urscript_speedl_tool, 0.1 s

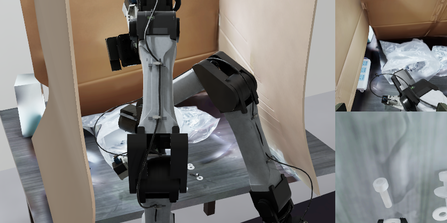R -32 830 1072, 2 100 -1, -25 1 97, 17. L -77 421 998, -33 54 77, 92 0 39, 92. Camera 844, 0 49 87, 100 0 0

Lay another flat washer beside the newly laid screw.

speedl(in_tool([0.000, 0.000, 0.000, 0.00, 0.00, 0.00]), a=5) # right
rq_move(224) # right
speedl(in_tool([0.000, 0.000, 0.000, 0.00, 0.00, 0.00]), a=5) # left
rq_move(0) # left
